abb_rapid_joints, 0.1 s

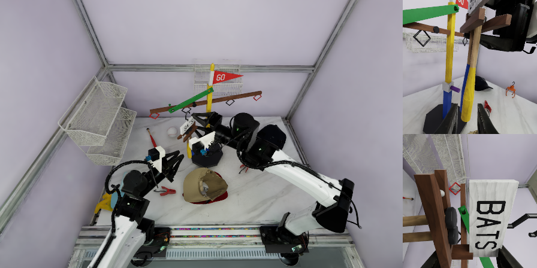R joints 51 85 85 -1 -7 -86, 294 87 437, 53 85 -2, 8 -3 100, 57. L joints -15 30 24 15 30 -11, 226 152 321, 68 -72 14, -73 -67 12, 24. Camera -130 74 885, 64 -2 -77, -1 -100 1
T_ROB_R: MoveAbsJ [50.5,85.3,85.4,-0.7,-7.0,-85.9], vmax, fine, tool0;
T_ROB_R: g_MoveTo 57.2;
T_ROB_L: MoveAbsJ [-14.8,30.3,24.2,15.3,30.3,-11.2], vmax, fine, tool0;
T_ROB_L: g_MoveTo 24.0;

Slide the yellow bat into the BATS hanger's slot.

T_ROB_R: g_MoveTo 46.9;
T_ROB_L: MoveAbsJ [-14.2,28.7,24.3,21.4,29.9,-11.6], vmax, fine, tool0;
T_ROB_L: g_MoveTo 24.3;
